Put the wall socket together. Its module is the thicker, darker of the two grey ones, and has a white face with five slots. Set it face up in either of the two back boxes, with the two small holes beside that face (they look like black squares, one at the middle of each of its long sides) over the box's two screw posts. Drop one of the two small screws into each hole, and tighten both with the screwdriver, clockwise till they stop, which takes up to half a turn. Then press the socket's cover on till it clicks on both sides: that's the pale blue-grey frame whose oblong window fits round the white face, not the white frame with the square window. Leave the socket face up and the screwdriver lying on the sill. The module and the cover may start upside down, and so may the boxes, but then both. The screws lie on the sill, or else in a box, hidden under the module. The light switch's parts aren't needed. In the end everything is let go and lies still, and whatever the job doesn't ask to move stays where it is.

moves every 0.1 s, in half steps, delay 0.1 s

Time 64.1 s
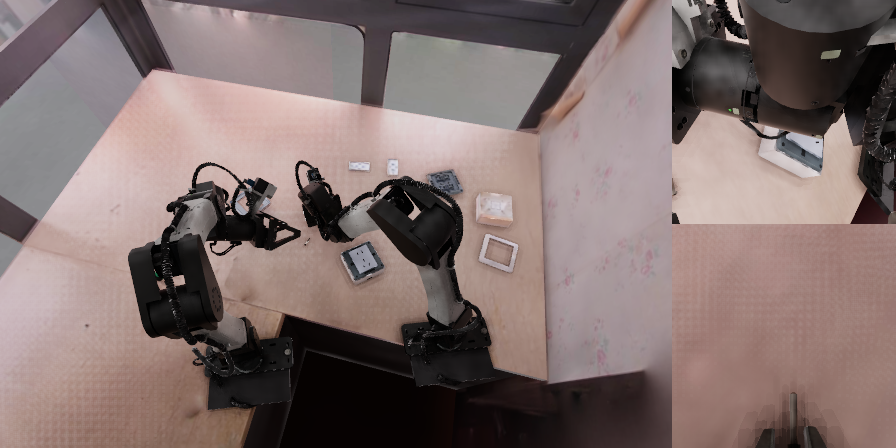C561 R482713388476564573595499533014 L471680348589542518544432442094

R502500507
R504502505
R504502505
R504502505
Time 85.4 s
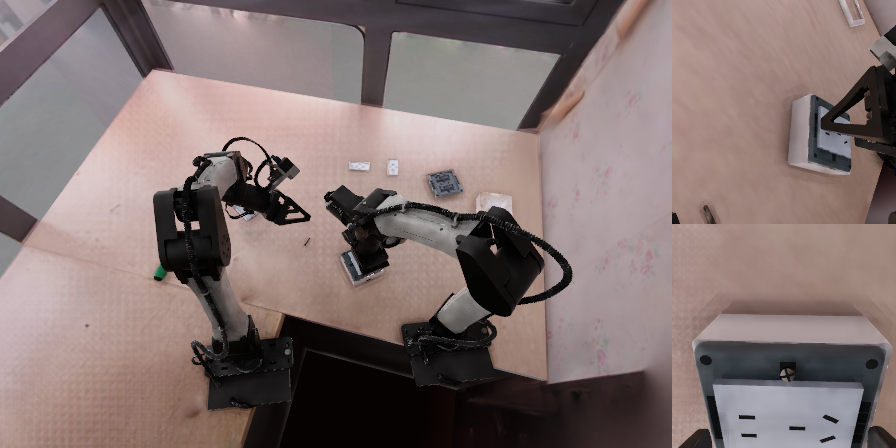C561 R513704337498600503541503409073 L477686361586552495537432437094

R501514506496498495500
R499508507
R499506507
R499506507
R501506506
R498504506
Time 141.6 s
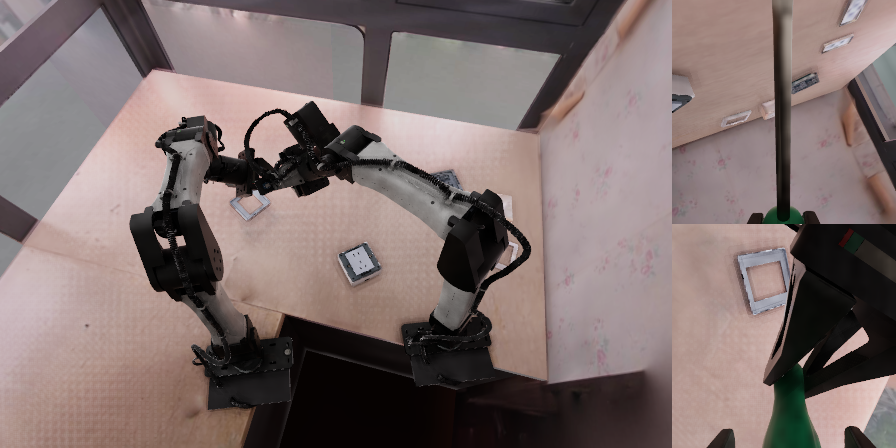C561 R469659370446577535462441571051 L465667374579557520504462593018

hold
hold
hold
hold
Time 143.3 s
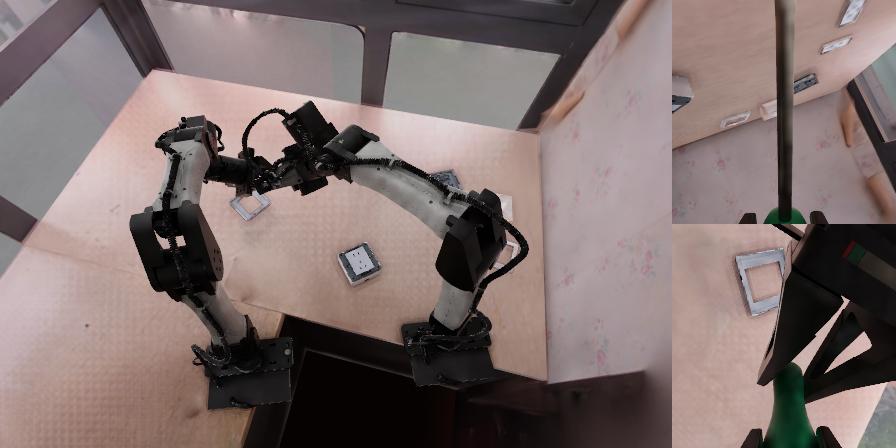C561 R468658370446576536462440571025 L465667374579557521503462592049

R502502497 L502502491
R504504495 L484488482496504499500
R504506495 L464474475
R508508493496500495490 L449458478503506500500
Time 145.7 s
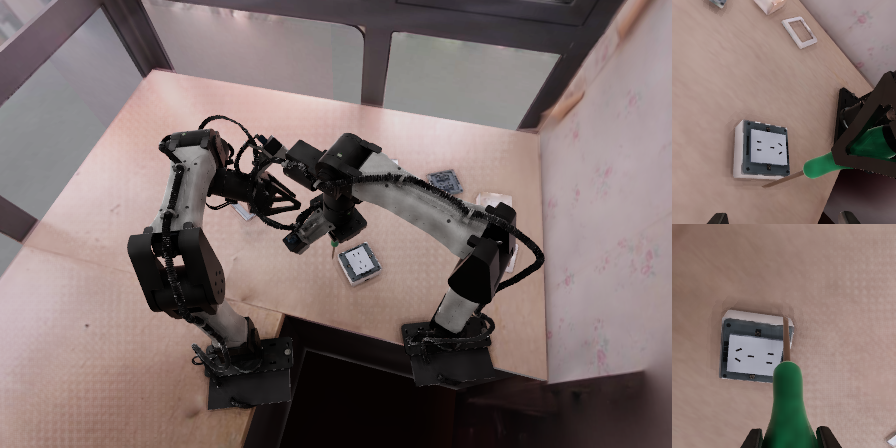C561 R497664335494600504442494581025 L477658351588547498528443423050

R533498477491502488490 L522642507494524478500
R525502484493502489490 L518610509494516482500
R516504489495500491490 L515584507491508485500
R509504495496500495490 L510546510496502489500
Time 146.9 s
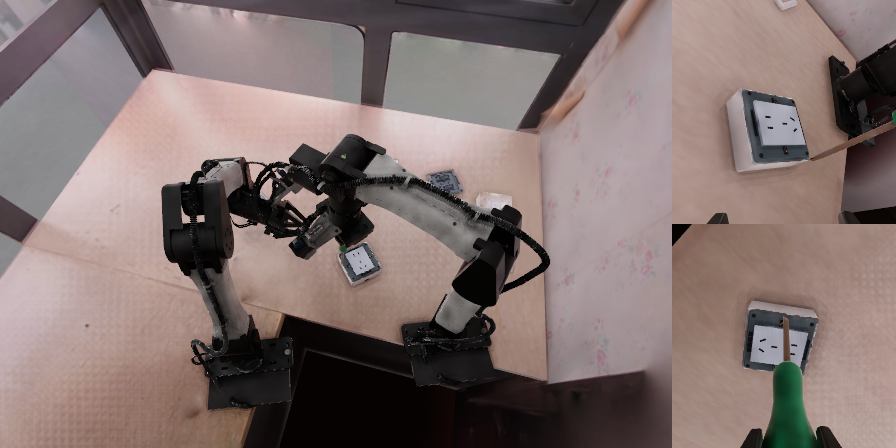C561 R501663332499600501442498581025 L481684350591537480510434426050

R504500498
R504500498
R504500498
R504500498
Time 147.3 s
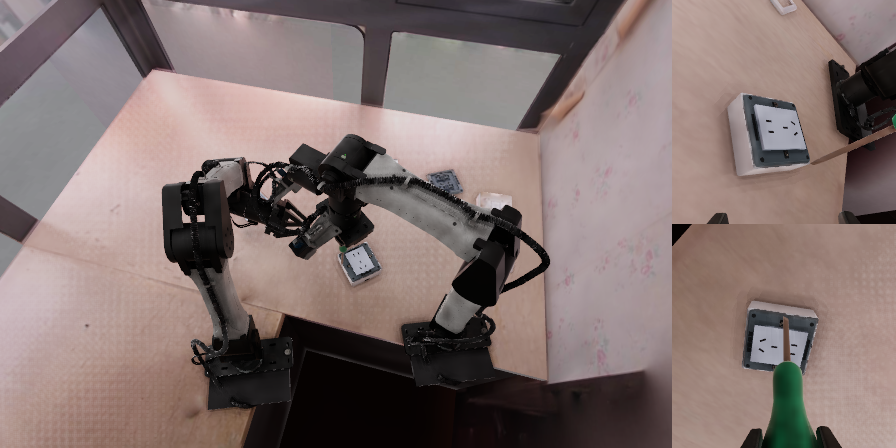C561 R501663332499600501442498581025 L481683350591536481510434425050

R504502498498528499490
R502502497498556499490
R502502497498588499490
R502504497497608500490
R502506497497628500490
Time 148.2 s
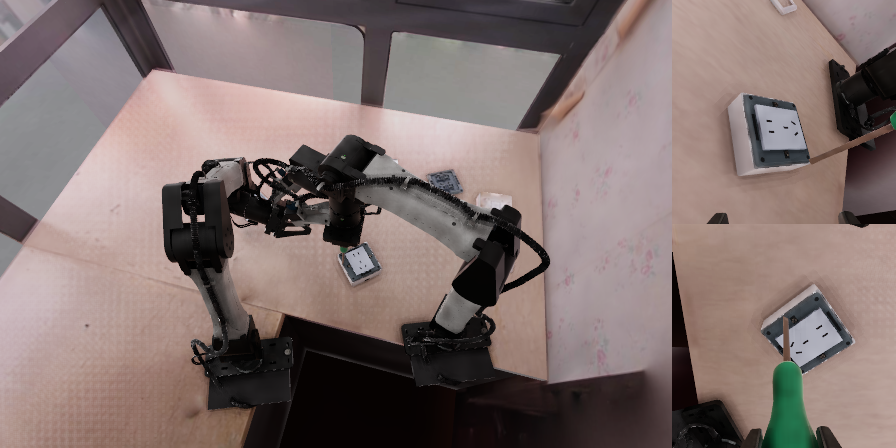C561 R501664332500600500529500596025 L481683350591536481510434425050

R500506497500666503490
R497504498502656504490
R497504498502648504490
R494502498504628505490
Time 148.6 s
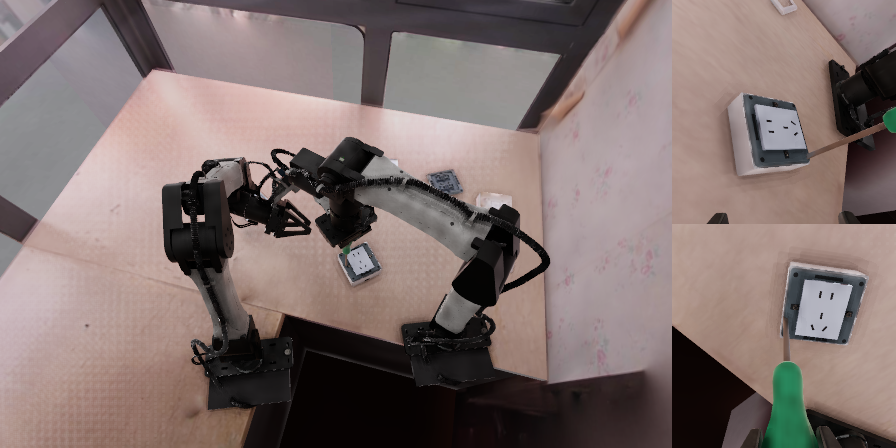C561 R502665331502600499588499548025 L481683350591536481511434426050

R493500499504612505490
R493498499505582506490
R493498499505560506490
R493498499505536506490
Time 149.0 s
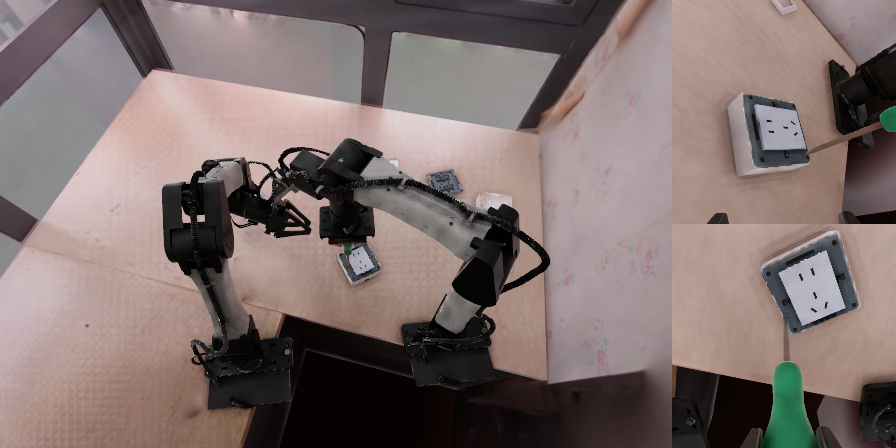C561 R503666331503600498600497499025 L481683350591536481511434426050

R490496500505520506490
R490496503505512506490
R490496503505506506490
R490496503505504506490
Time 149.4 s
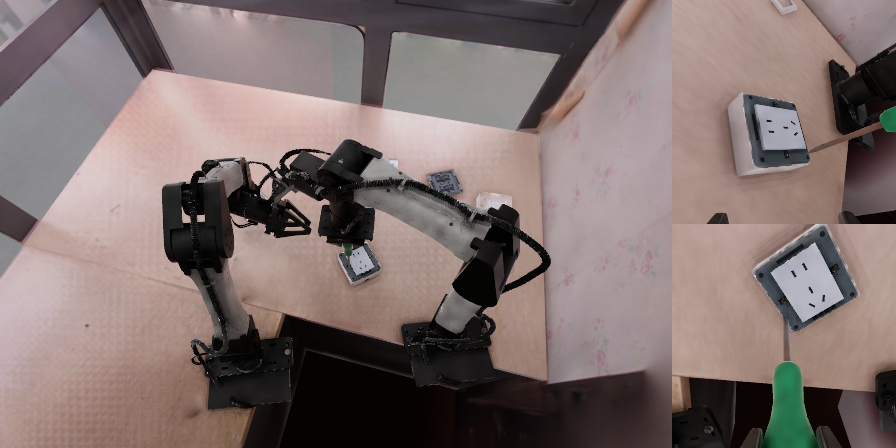C561 R503666330503600498599497488025 L481683350591536481511434426050

R490496503505502506490
R490496503505502506490
R491498505505500506490
R489500507504500505490
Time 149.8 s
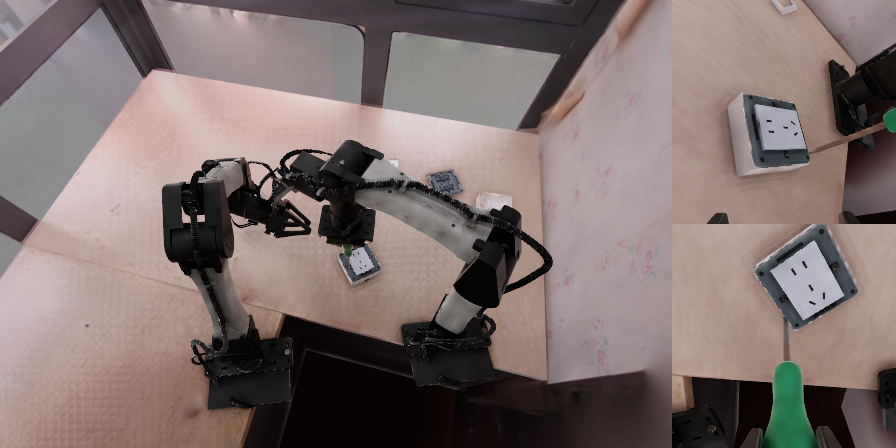C561 R503666330502600499599498487025 L481683350591536481511434426050

R488502509504500505490
R488502509504500505490
R488502509504500505490
R488500509504500505490
R488500509504500505490
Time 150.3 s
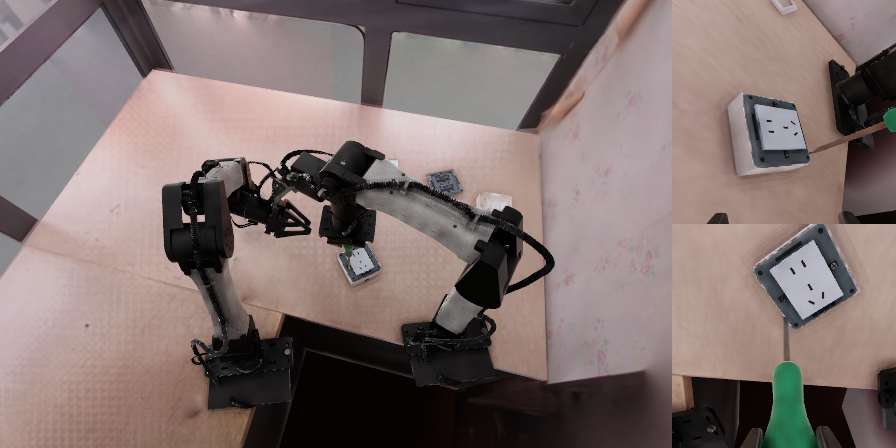C561 R503666330502600499599498487025 L481683350591536481511434426050

R492500507
R494500505
R498498503
hold
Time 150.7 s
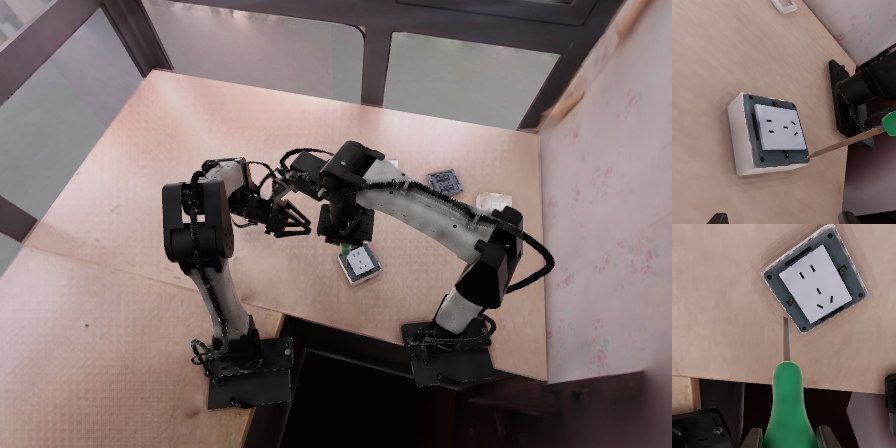C561 R502666331500600500599500487025 L481684350591536481511434426050

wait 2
R504504505500490500490
R507508508500480500490
R505508506500478500490
R507510508500472500490
R509510512502466501490
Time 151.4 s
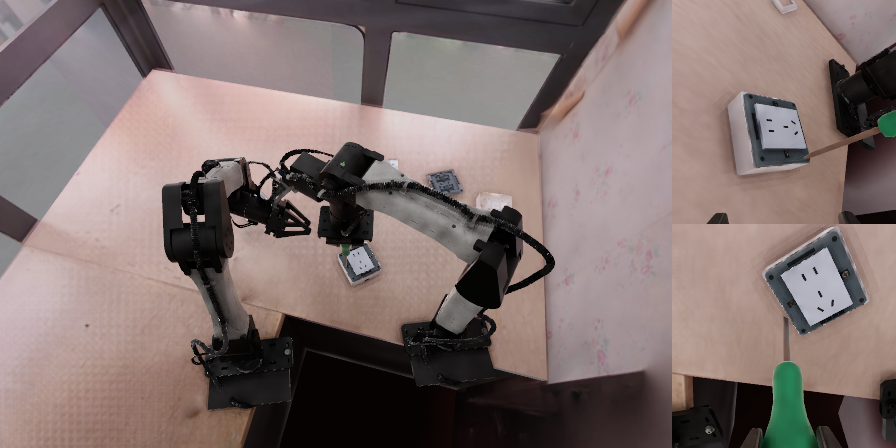C561 R502667331500600500600500494025 L481684350591536481511434426050

R510510510500468500490
R508510509502468501490
R507510511502466501490
R507508508502474501490
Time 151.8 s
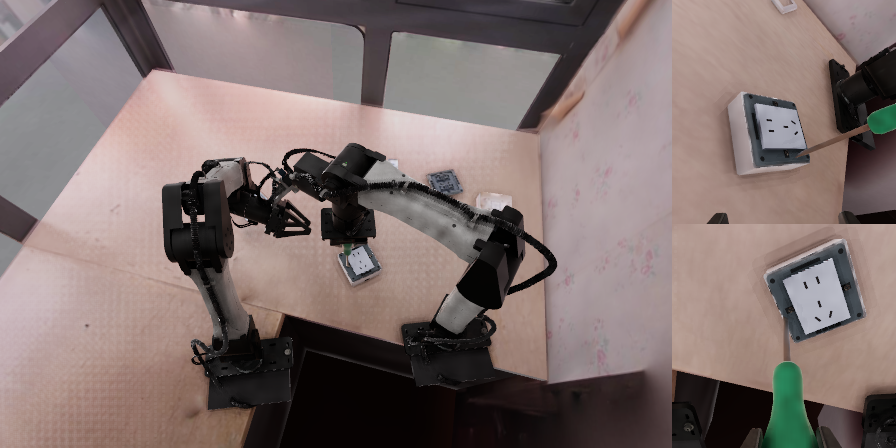C561 R503669332500600500600500508025 L481684350591536481511434426050

R504502508502482501490
R502500507502488501490
R504500505502492501490
R504500505
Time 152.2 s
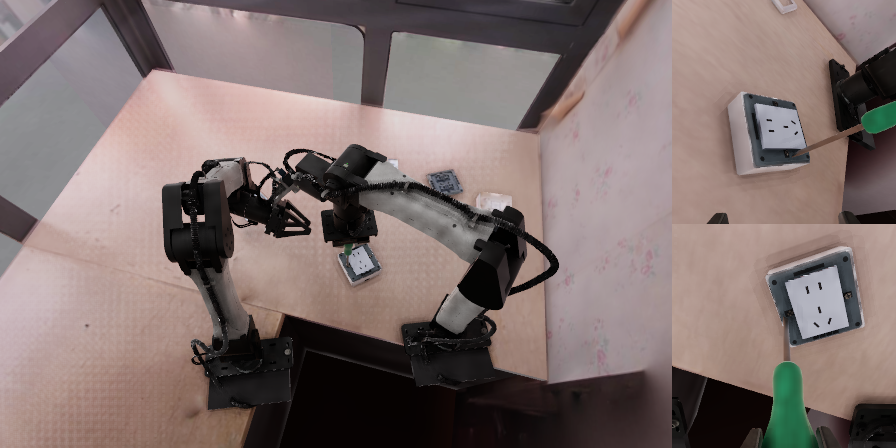C561 R503669332500600500599500514025 L481684350591536481511434426050

R504500505
R503500502
hold
hold
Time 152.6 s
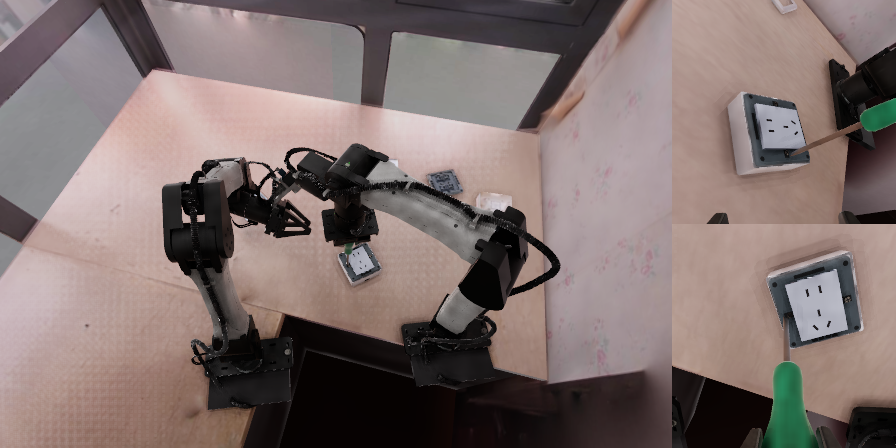C561 R503669333499600501599500516025 L481684350591536481511434426050

hold
hold
R502500504500514500490
R504500505500530500490
R504500505500528500490
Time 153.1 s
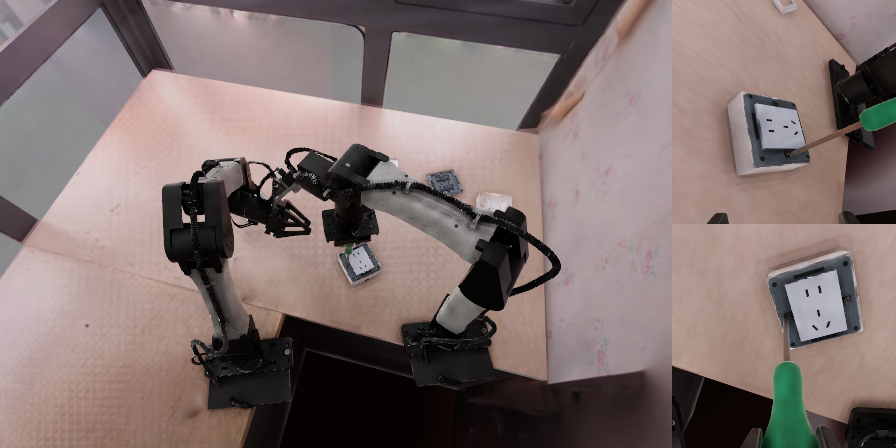C561 R504669333499600501599500515025 L481684350591536481511434426050

R500500503500522500490
R500500500500514500490
R500500500500510500490
R500500500500508500490
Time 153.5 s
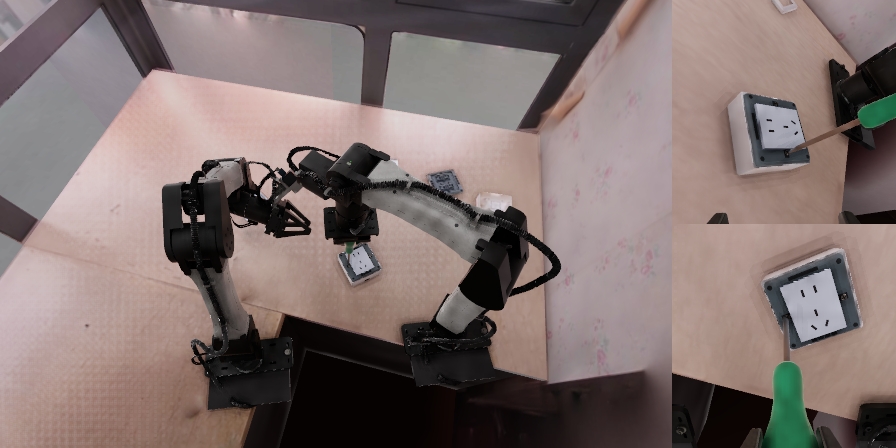C561 R504669333499600501600501508025 L481684350591536481511434426050

R500500500500508500490
R499502502498512499490
R499504502498514499490
R499508502497512498490
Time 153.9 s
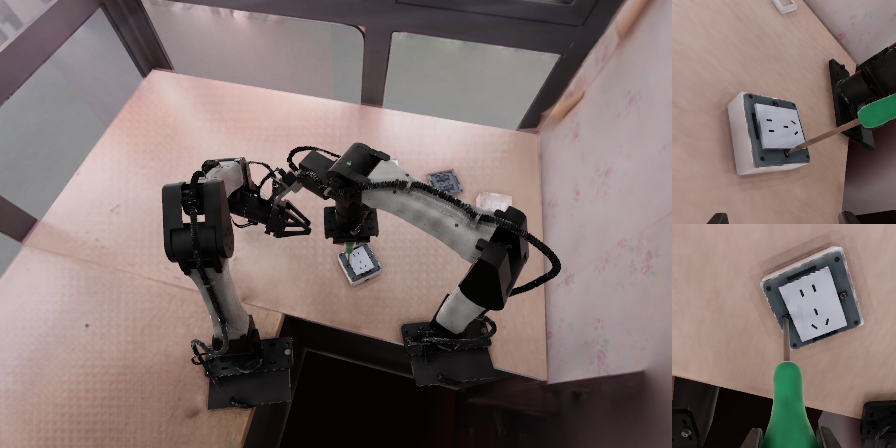C561 R504669333499600501600501503025 L481684350591536481511434426050

R498512503496508495490
R498514503496504495490
R496518502495502494490
R496516502495500494490
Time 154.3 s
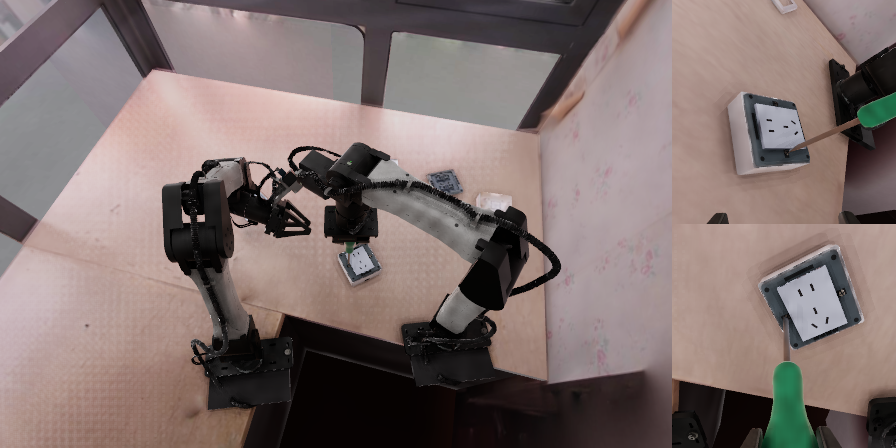C561 R504669333499600501600501500025 L481684350591536481511434426050

R496516502495500494490
R496516502495500494490
R496516502496500495490
R496514502496500495490
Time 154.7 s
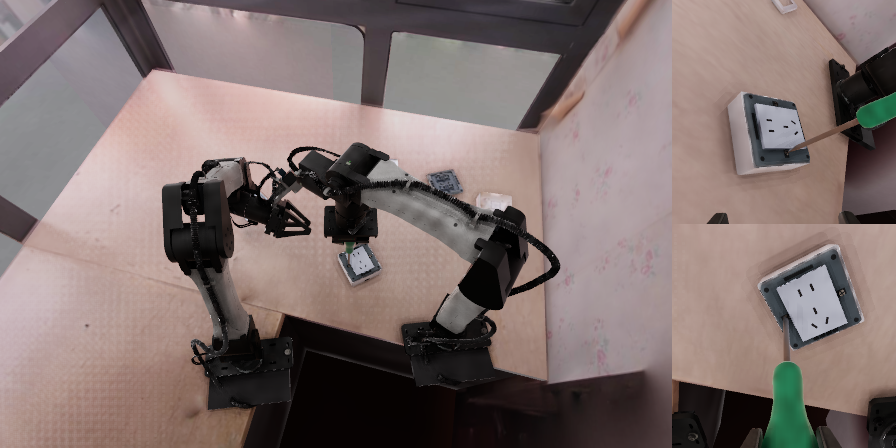C561 R504670333500600500600500499025 L481684350591536481511434426050

R497512500
R499508502
R499506502
R499506502
R499506502
R499506502
R500506500
R500506500
R500506500
R499506502
R500506500
R500506500
R499506502498472499490
R499506502497444498490
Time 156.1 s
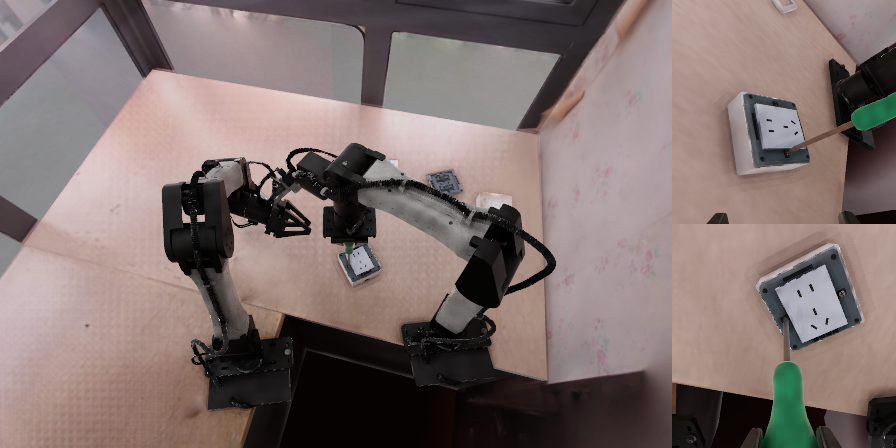C561 R504671333501600499600499500025 L481684350591536481511434426050

R500506500497446498490
R500506500498460499490
R500506500498504499490
R500506500498540499490
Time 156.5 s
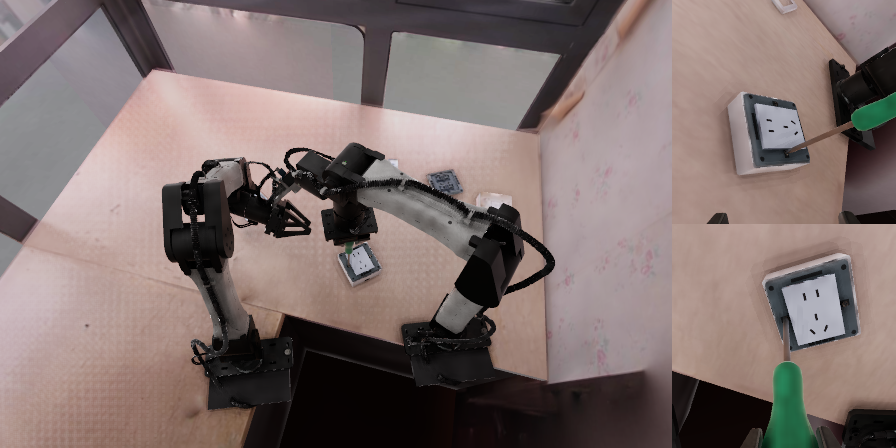C561 R503671334501600499599499517025 L481684350591536481511434426050

R500506500500568497490
R500506500500586497490
R500506500500566497490
R501506498498542499490
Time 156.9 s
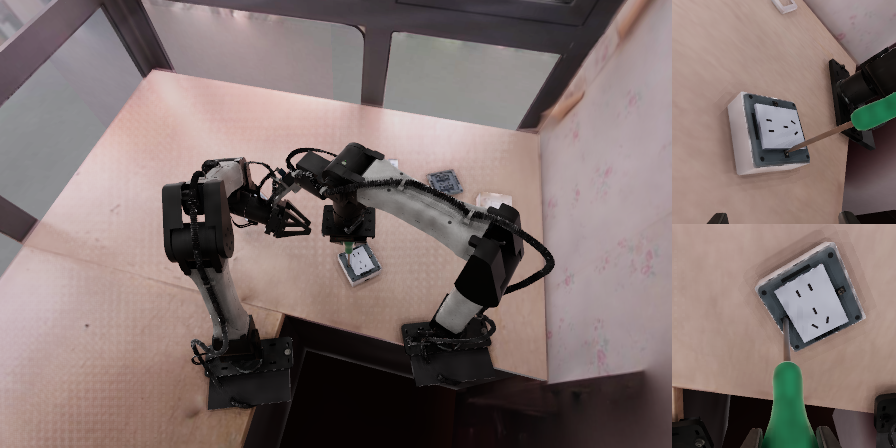C561 R503671334501600500599499490025 L481684350591536481511434426050

R501506498498522499490
R501506498498512499490
R501506498498508499490
R501506498
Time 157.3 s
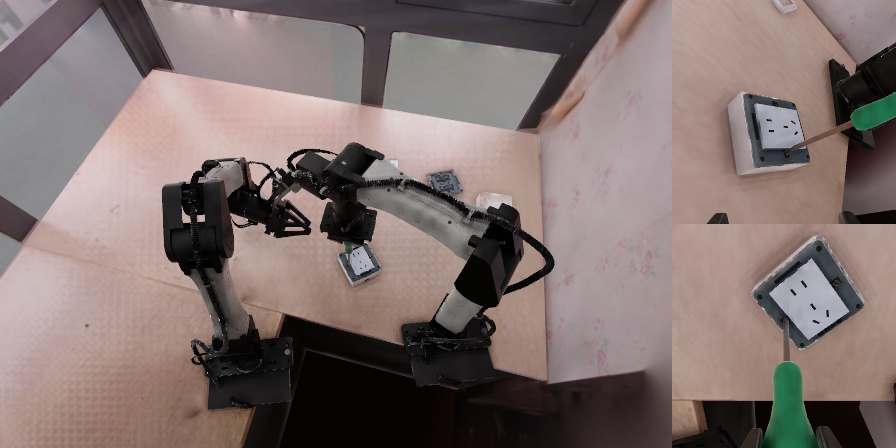C561 R503671334501600500597499477025 L481684350591536481511434426050

R501506498
R501506498
R501506498
R501506498
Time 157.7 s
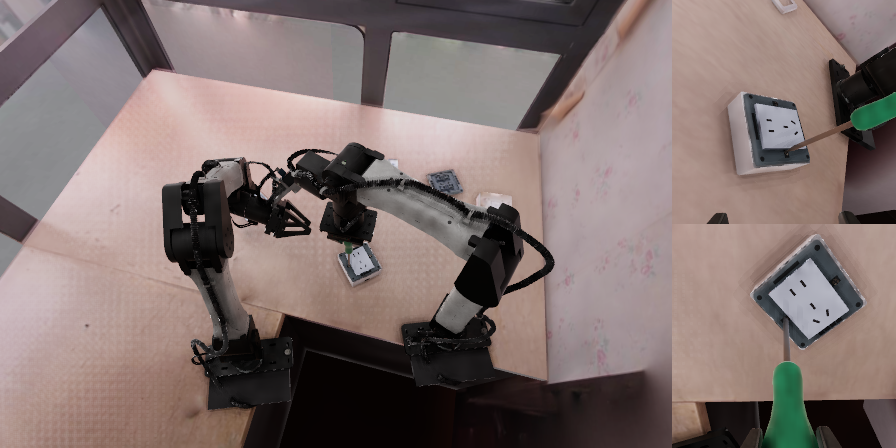C561 R503671334501600500597499474025 L481684350591536481511434426050

R501506498
R501506498
R501504498
R501504498
R501504498
R501500498
R500494500502500501490
R501492498
R503488500502500504490
R503486500504500505490
R504482498505500506490
R504482498505500506490
R504482498504498505490
R504482498504498505490
R504482498504498505490
R504482498504498505490
R504482498504498505490
R504484498504498505490
R504484498504498505490
R501484498504498505490
R501488498
R500494500
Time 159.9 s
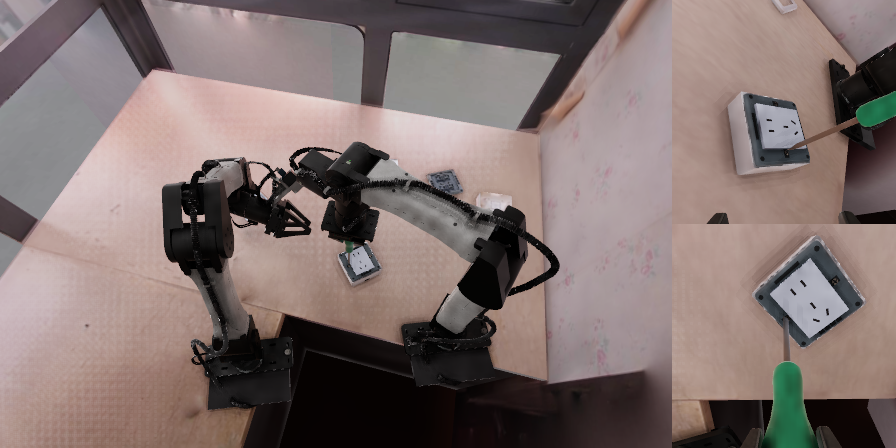C561 R504669334499600501597501474025 L481684350591536481511434426050

hold
hold
hold
R496498495500484500490
R495496491500468500490
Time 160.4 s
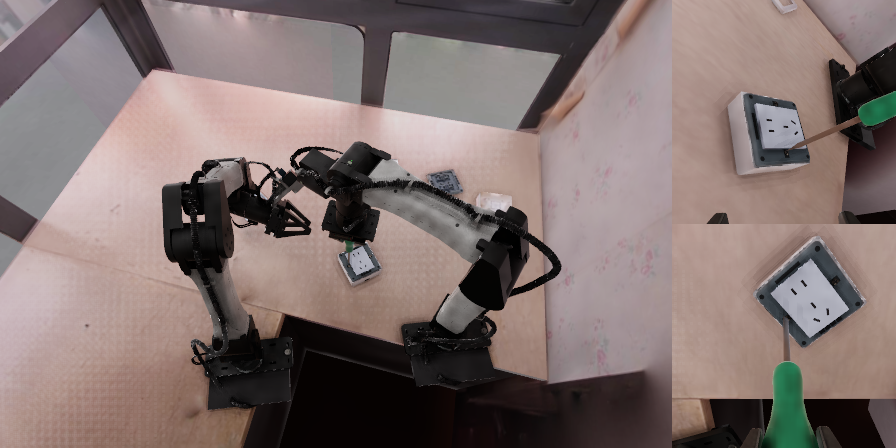C561 R504669334499600501597501475025 L481684350591536481511434426050

R491496485500450497490
R491494483500438497490
R491494483500440497490
R493496487500448497490
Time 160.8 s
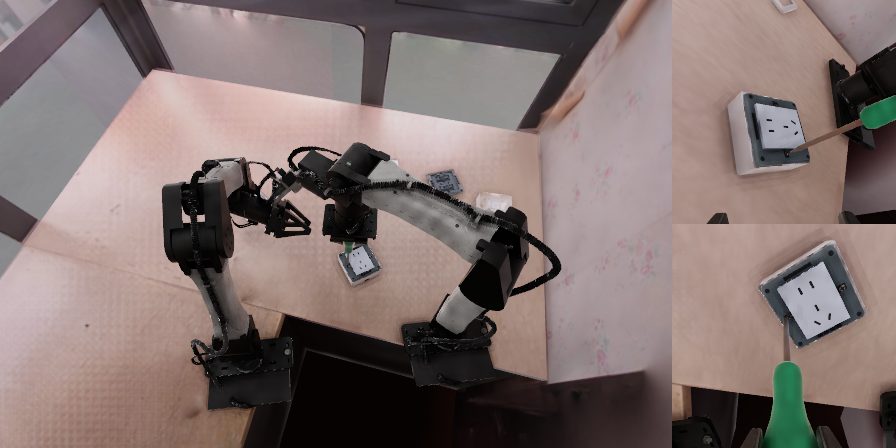C561 R503669333499600501600501499025 L481684350591536481511434426050

R500500497500466497490
R506504505500480497490
R506504505500488497490
R505504504498492499490
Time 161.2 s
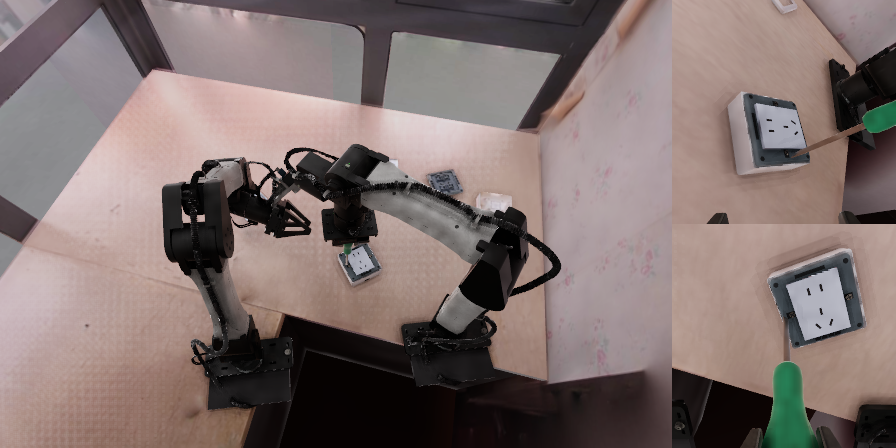C561 R503669333499600501599501513025 L481684350591536481511434426050

R504504501
R503504500
R501504498
R500504497
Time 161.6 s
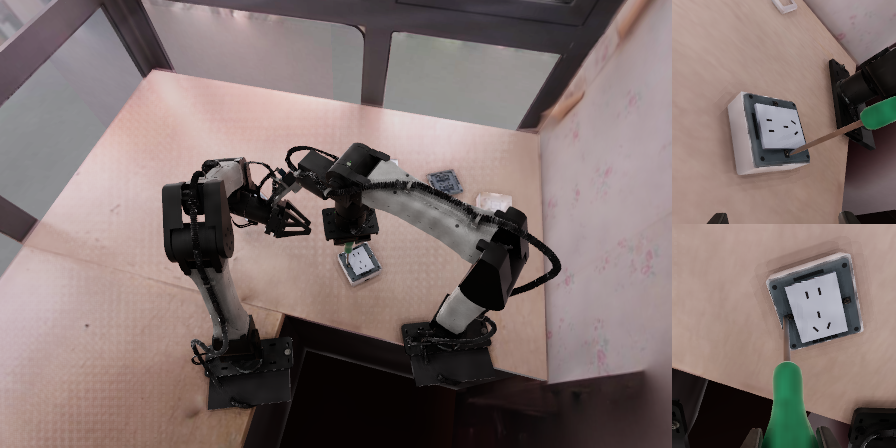C561 R503669333499600501599501514025 L481684350591536481511434426050

R500504497
R501504498
hold
hold
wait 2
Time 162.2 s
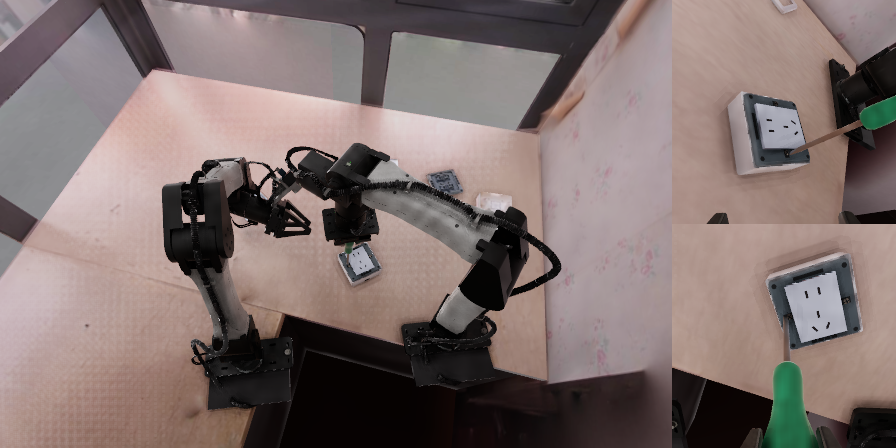C561 R504669333499600501599501515025 L481684350591536481511434426050

hold
R500500500498518499490
R500500500500534500490
R500500500500534500490
R500500500500526500490
R500500500500516500490
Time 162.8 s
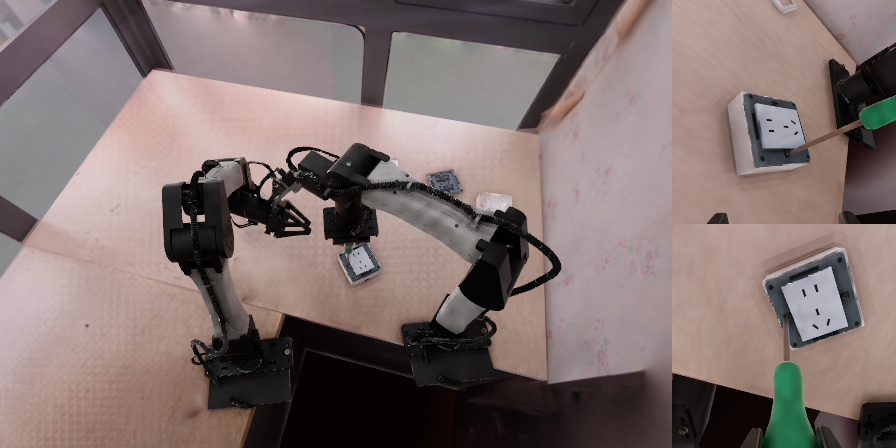C561 R504669333499600501600501505025 L481684350591536481511434426050

R500500500500510500490
R500500500500508500490
R500500500500508500490
R500500500500506500490
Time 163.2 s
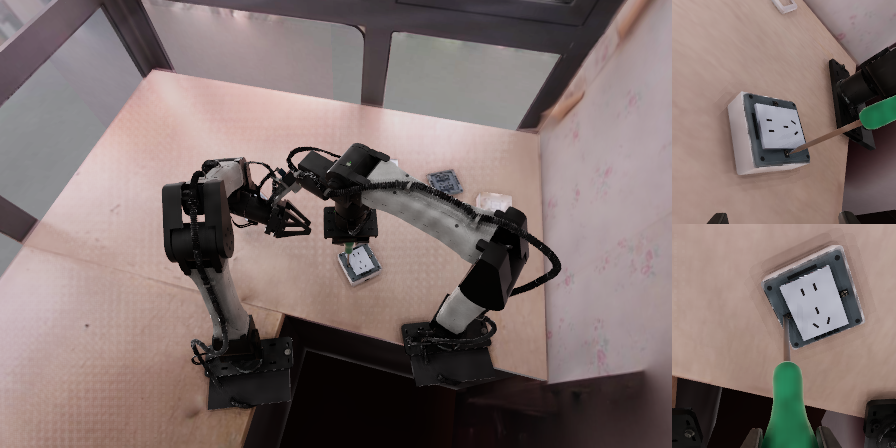C561 R504669333499600501600501502025 L481684350591536481511434426050

hold
hold
hold
hold
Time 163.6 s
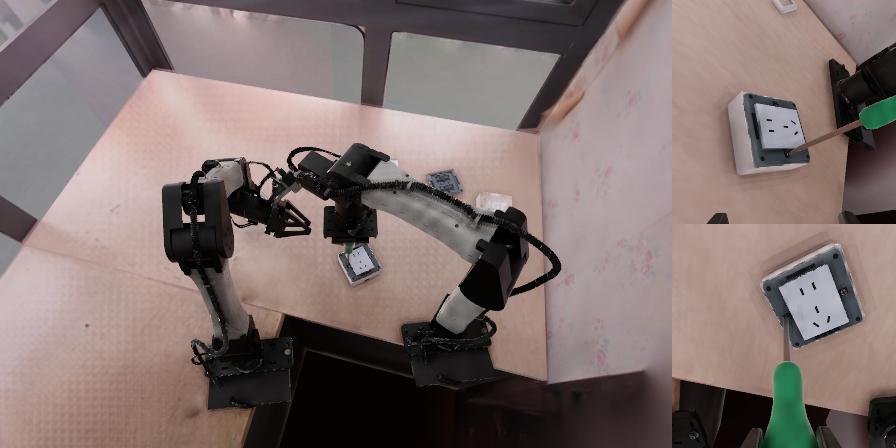C561 R504669333499600501600501500025 L481684350591536481511434426050

R500500503
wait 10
R499502502498492499490
R499506502498484499490
R499510502498486496490
R496514502496490495490
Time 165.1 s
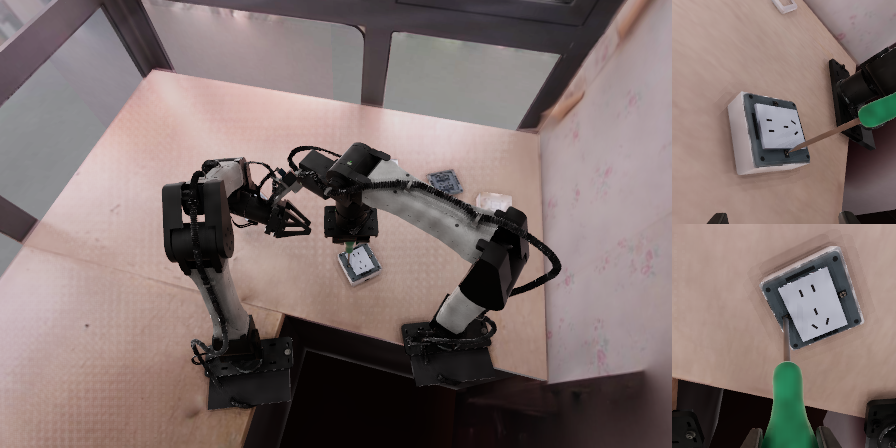C561 R504669333499600501600501503025 L481684350591536481511434426050

R496516502495494494490
R496516502495496494490
R497510500
R497506500
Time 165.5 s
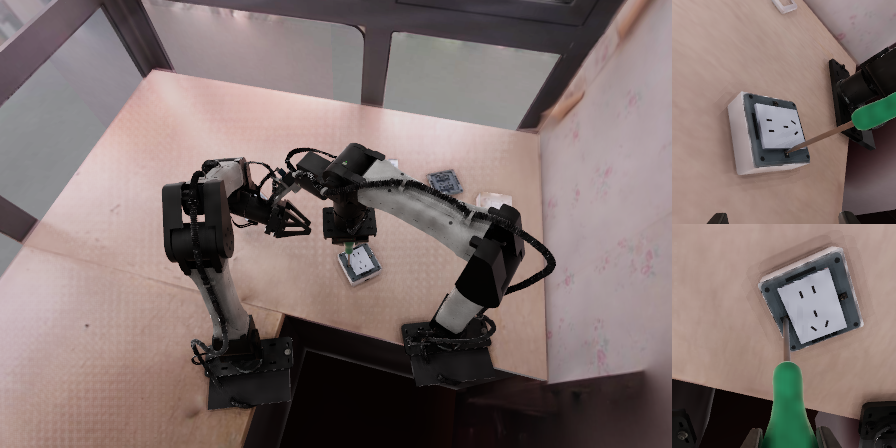C561 R504671334501600500600499505025 L481684350591536481511434426050

R497506500
R497506500
R497506500
R498506499
R498506499
R498506499
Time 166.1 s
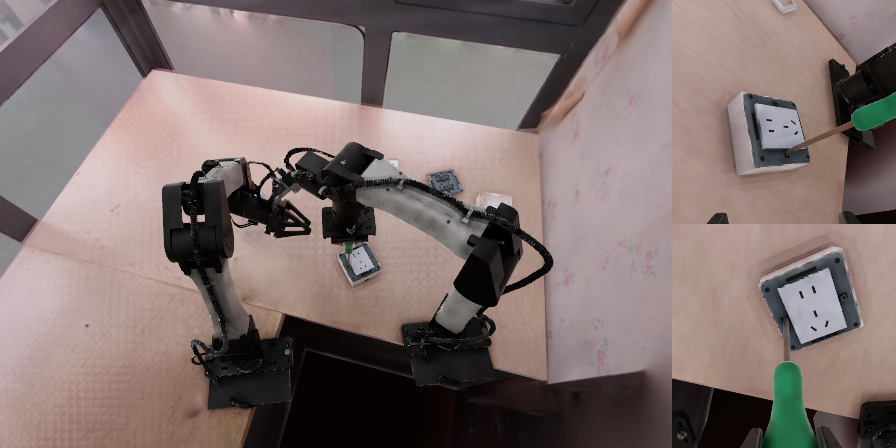C561 R503671334502600499600498506025 L481684350591536481511434426050

R498506499
R500506500
R501506498
R501506498
R501506498
R501506498498472499490
R501506498498444499490
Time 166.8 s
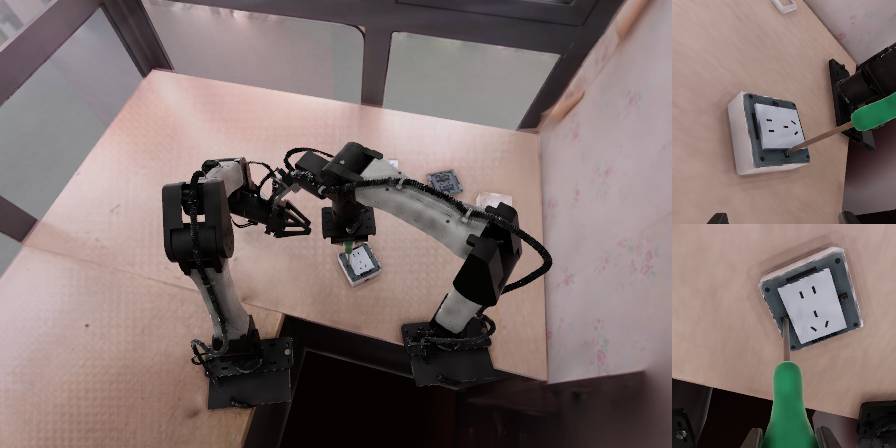C561 R503671334502600499600498507025 L481684350591536481511434426050

R501506498498448499490
R501506498498466499490
R501502498502510501490
R501502498502546501490
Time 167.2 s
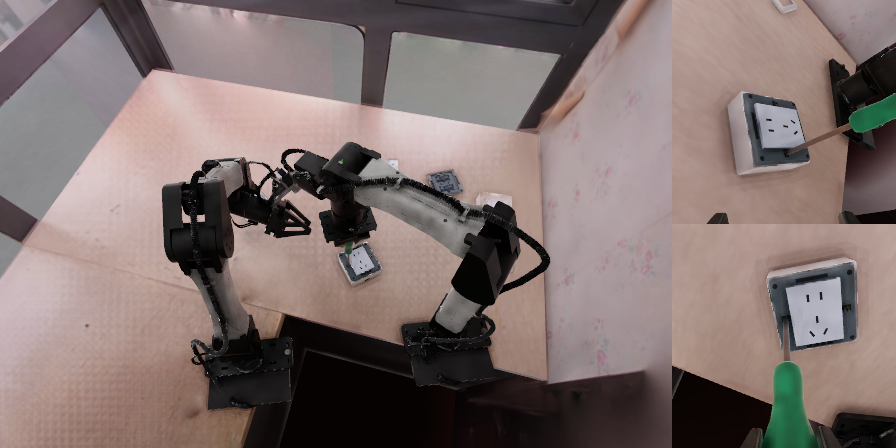C561 R503671334503600498596498527025 L481684350591536481511434426050

R501502498503576500490
R501502498503592500490
R501502498503574500490
R501502498502550501490
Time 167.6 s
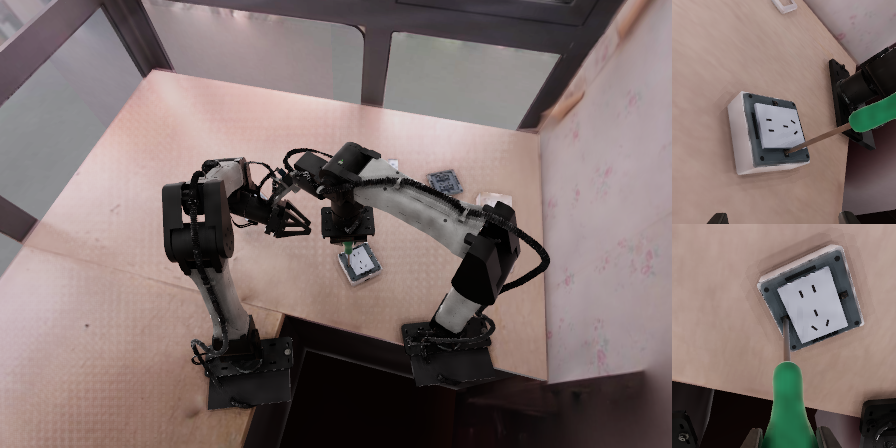C561 R503671334503600498600497499025 L481684350591536481511434426050

R501502498502530501490
R501502498502520501490
R501502498502514501490
R501502498502510501490
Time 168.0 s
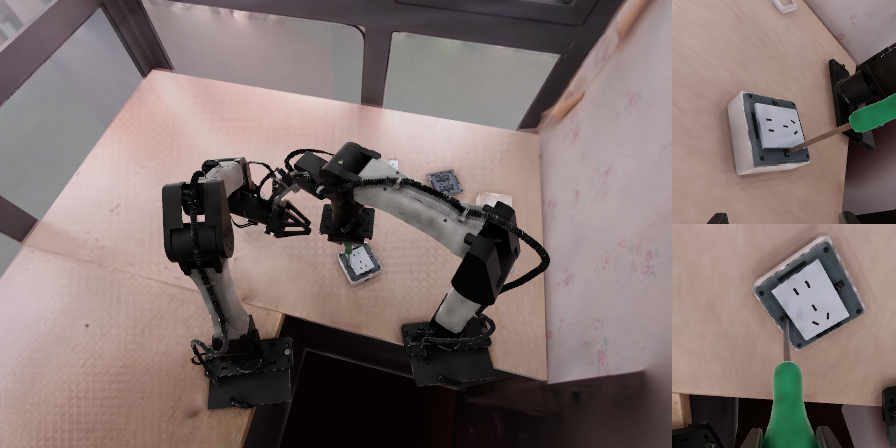C561 R503671334503600498599497485025 L481684350591536481511434426050

R501502498502508501490
hold
hold
hold
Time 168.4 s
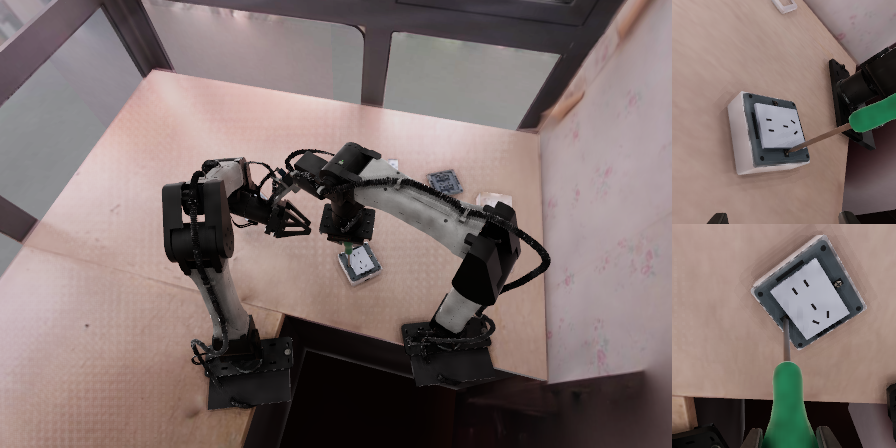C561 R503671334502600498598498482025 L481684350591536481511434426050

hold
hold
R500506500501534498490
R500508500501568496490
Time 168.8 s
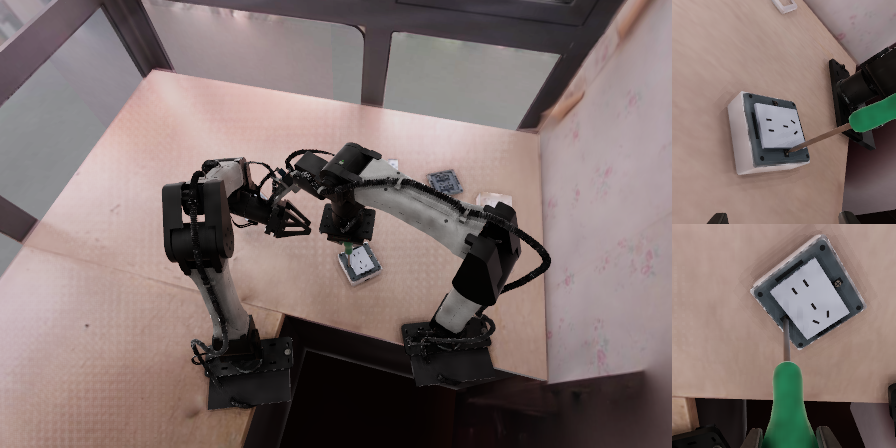C561 R503671334502600498598498479025 L481684350591536481511434426050

R500512500499598494490
R499516502501612493490
R499518502499620492490
R499522502500624490490
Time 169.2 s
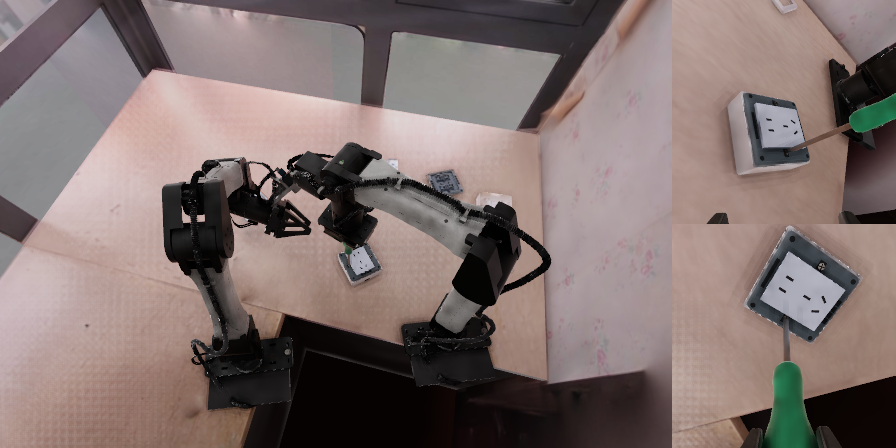C561 R503671334502600499577498436025 L481684350591536481511434426050

R499522502499590492490
R500522503497556490490
R502522501496528492490
R502522501496516492490
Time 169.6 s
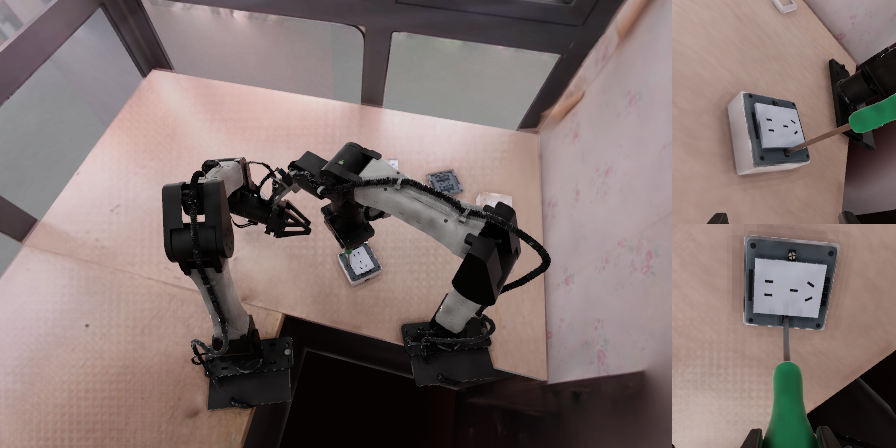C561 R503671334502600499549498413025 L481684350591536481511434426050

R502522501496508492490
R502522501496506492490
R502520501496504492490
R502522501496502492490
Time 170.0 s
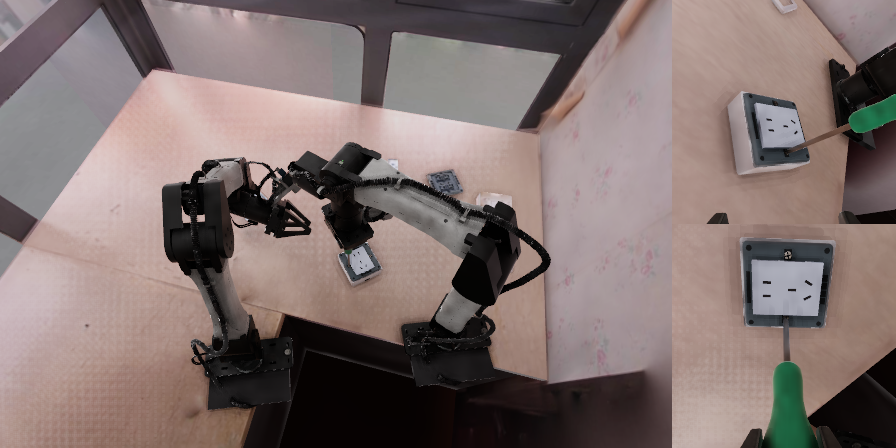C561 R503671334502600499546498411025 L481684350591536481511434426050

R502522501496502492490
R502520501496500492490
R502520501496500492490
R502520501496500492490
R502522501496500492490
R500514500496480495490
R499506502497460498490
R499504502498462499490
R500500500500468500490
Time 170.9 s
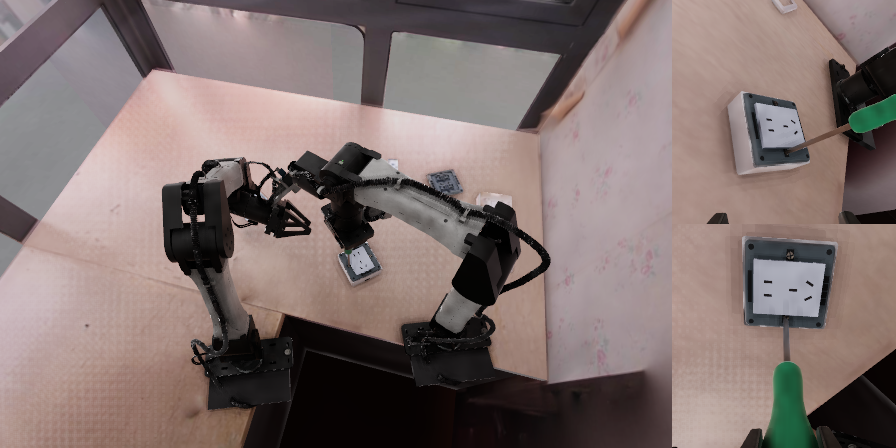C561 R503671334502600499553498415025 L481684350591536481511434426050

R500496500502480501490
R501492498502484504490
R503486500504488505490
R504482498505490506490
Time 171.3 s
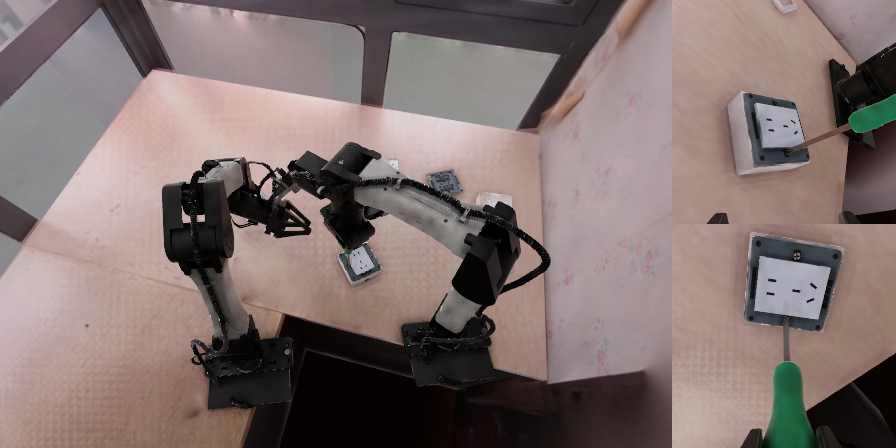C561 R503671334502600499557498418025 L481684350591536481511434426050

R504476498507490508490
R505472496507492511490
R505472496507492511490
R504472498505492509490
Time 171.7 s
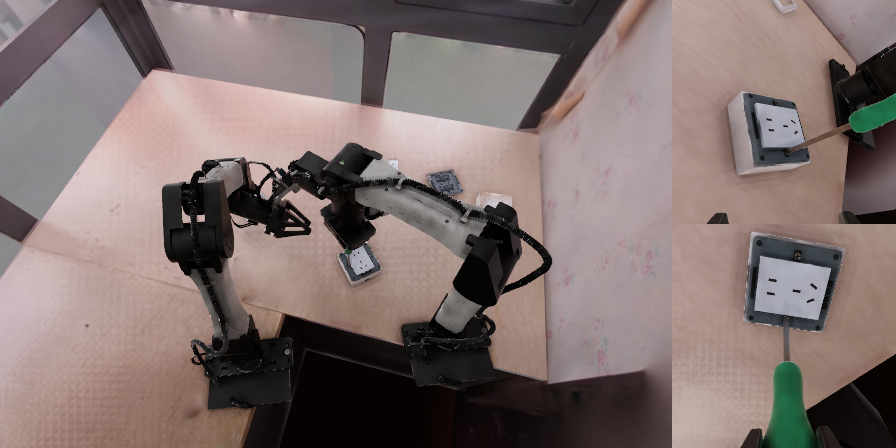C561 R503671334501600499558499418025 L481684350591536481511434426050

R503472500507492508490
R503474500507492508490
R503474500507492508490
R503474500507492508490
